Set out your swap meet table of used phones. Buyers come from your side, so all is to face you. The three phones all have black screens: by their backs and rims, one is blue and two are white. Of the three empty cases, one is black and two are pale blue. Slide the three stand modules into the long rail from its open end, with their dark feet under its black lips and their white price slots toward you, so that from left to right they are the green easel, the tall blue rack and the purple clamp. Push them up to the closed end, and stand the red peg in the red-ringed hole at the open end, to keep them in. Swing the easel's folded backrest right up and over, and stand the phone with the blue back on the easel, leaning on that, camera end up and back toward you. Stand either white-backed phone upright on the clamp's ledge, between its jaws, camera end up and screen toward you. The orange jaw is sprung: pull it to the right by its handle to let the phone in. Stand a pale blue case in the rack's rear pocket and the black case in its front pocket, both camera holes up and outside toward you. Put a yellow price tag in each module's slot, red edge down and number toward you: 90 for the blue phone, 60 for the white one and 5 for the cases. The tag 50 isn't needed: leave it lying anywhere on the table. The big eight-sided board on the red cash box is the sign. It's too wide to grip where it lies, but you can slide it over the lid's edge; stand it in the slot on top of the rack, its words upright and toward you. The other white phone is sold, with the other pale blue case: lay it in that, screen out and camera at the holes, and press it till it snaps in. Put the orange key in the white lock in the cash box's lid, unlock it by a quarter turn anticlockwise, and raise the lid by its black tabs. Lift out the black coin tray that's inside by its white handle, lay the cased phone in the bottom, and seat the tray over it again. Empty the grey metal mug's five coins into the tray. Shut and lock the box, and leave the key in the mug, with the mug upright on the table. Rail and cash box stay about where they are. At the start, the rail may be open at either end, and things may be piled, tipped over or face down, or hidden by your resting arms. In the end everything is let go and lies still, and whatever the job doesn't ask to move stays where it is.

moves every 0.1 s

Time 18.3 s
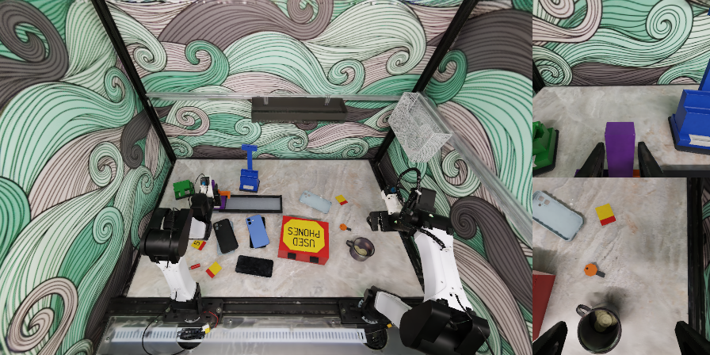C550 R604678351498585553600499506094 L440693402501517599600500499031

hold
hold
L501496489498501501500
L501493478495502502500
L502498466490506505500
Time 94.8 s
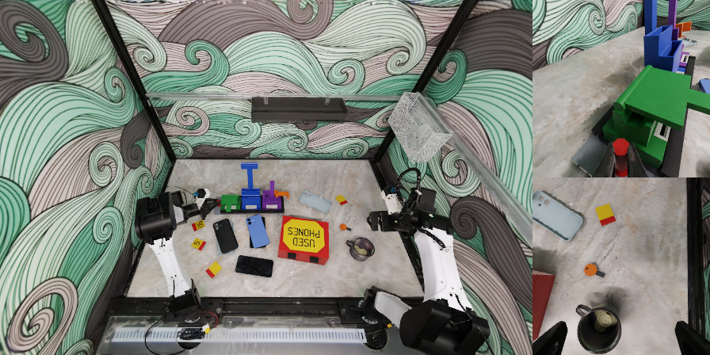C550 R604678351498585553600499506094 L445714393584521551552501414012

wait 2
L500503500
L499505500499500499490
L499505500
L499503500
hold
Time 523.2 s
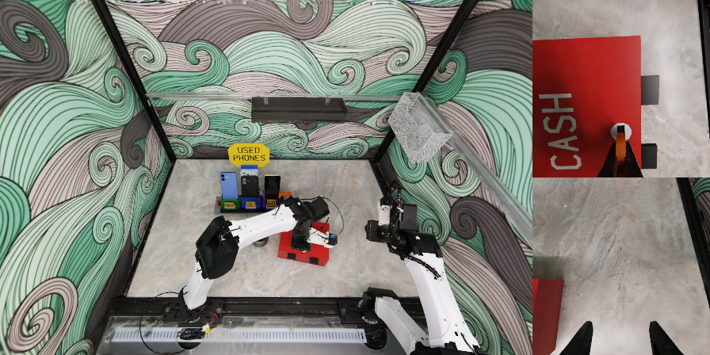C550 R597682343508582557599500486049 L535697331524597495478501402007

L501491499
L501490499
L501490500
L500490500
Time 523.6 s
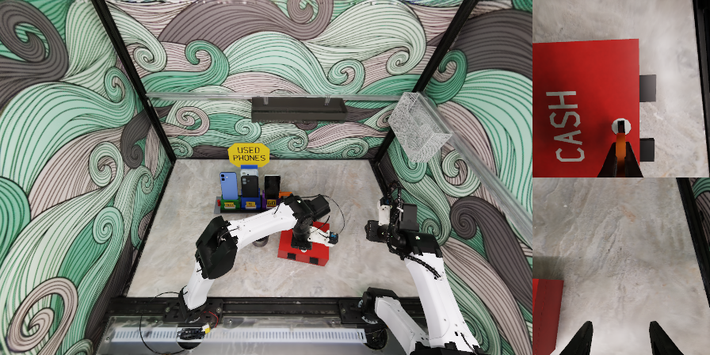C550 R597682343508582557599500486049 L535694331524597495478501402007

L500490500
L500490500
L501492500
L501495500
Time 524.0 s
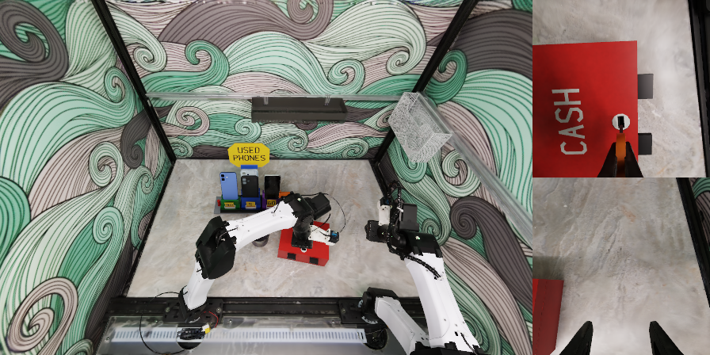C550 R597682343508582557599500486049 L535692331524597495478501402007

L501498500
hold
L502498500
L502498500
L502498500
L502499501
L502499501
L502499501
L502499500
L502499500
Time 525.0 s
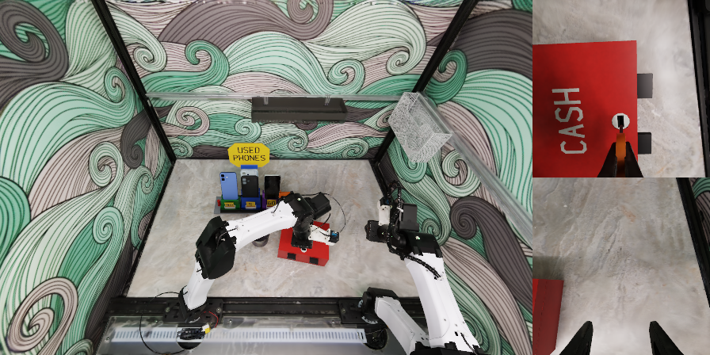C550 R597682343508582557599500486049 L535692331524597495478501402007

hold
hold
hold
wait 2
L487491503498489503500
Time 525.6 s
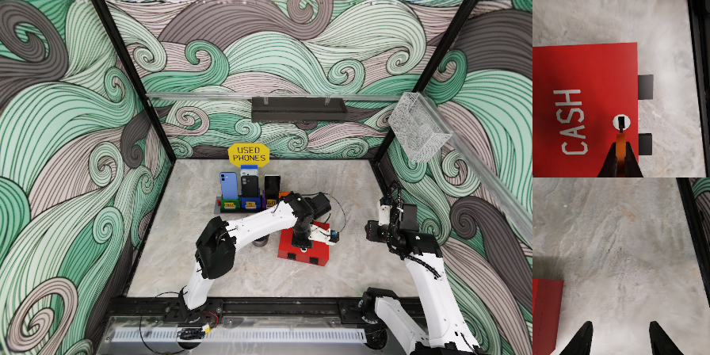C550 R597682343508582557599500486049 L535692331524597495478501402007

L474484507496479507500
L461482514495466509500
L451481522496457509500
L443485525497452510500
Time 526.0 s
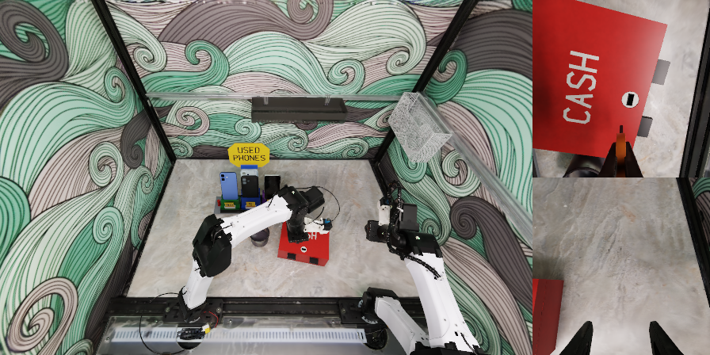C550 R597682343508582557599500486049 L527689336520598496509494401007

L439489523498451510500
L438498520498451512500
L439505520497451512500
L440510519497453512500
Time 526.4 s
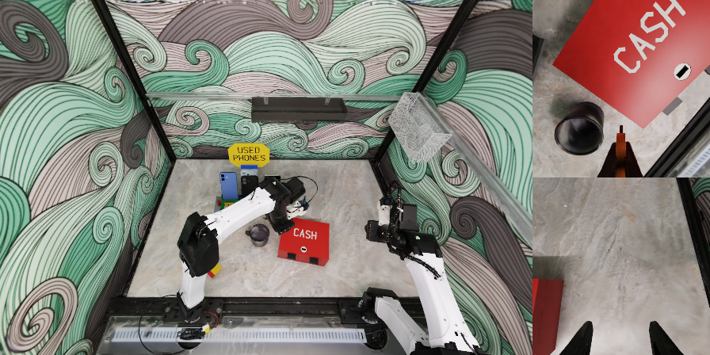C550 R597682343508582557599500486049 L511688344513599501554493416007

L441512518498455512500
L448510514498463511500
L455508511499469509500
L466505506500479507500
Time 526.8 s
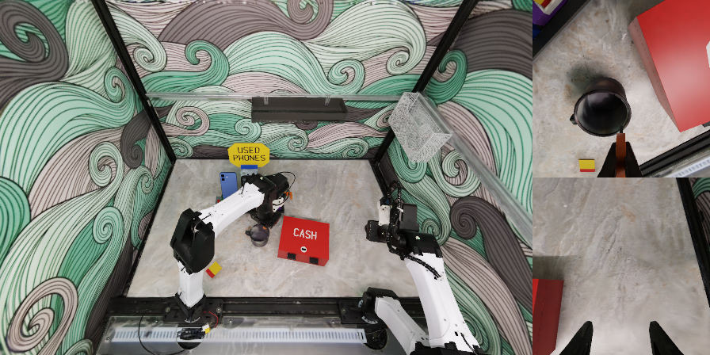C550 R597682343508582557599500486049 L498692350505600500581496442007

L472503502500486507500
L482500500501492505500
L486498498501496504500
L487498497501497504500
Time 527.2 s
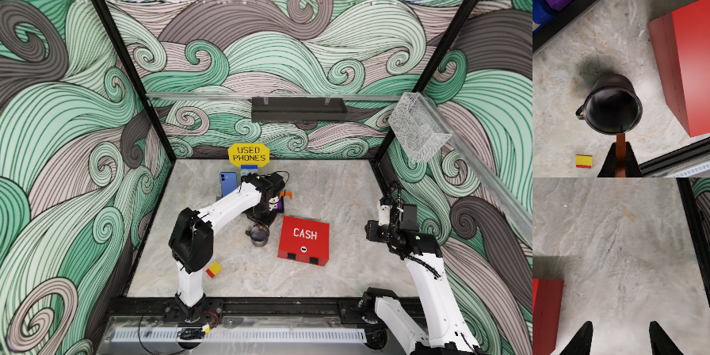C550 R597682343508582557599500486049 L496693351503600500586497448007

L487498497501498504500
L487498497501498504500
L487498497501499504500
L489498497501499503500
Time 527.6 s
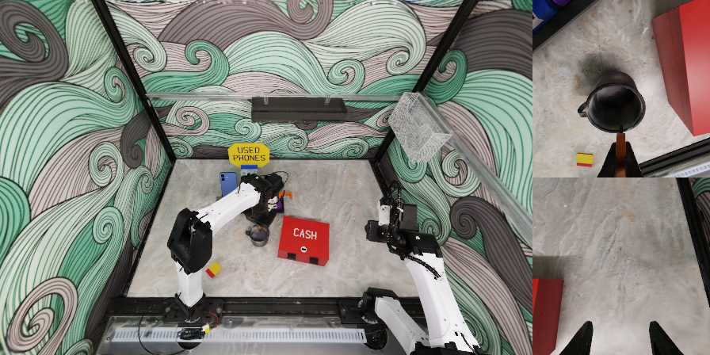C550 R597682343508582557599500486049 L494693351502600500586498449007

L493498498
L495499498
L498501498
L499501498
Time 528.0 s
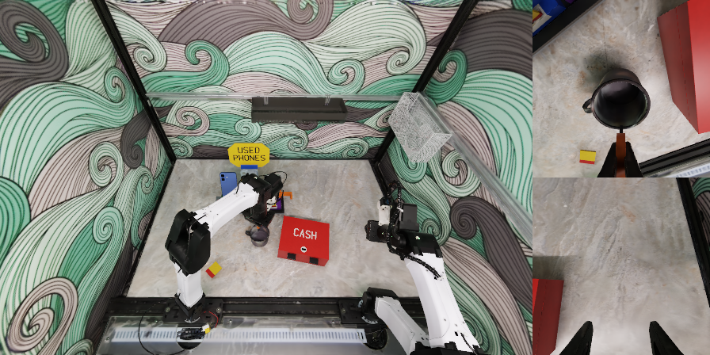C550 R597682343508582557599500486049 L493692350501600501586500450007

hold
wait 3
L504512504501500499500
L508523509503500497500
L507532508503500497500
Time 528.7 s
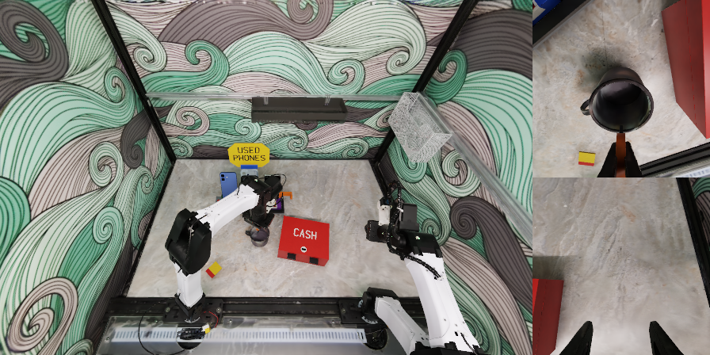C550 R597682343508582557599500486049 L492697350500600500586500450007

L507533508503500498500
L507524509503500498500
L508521509503500498500
L507522508
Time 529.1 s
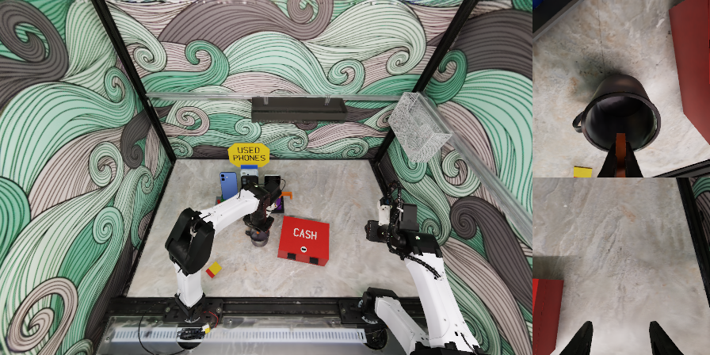C550 R597682343508582557599500486049 L492703350501600502587500450007

L504524505
L504523504
L505517505
L505516505500500500500
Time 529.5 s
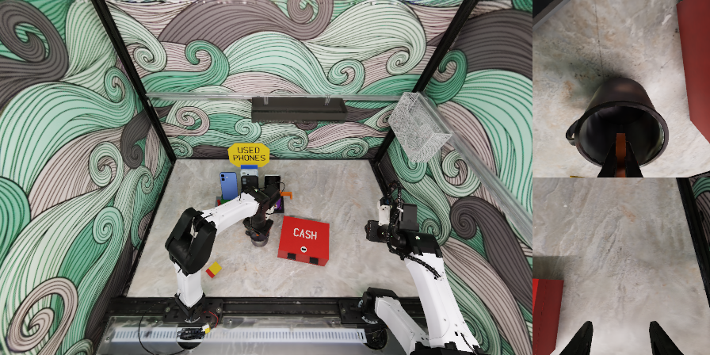C550 R597682343508582557599500486049 L492707350502600502587500450007

L503516504
L502518502498500502500
L501520500497500502500
L501520501498500502500
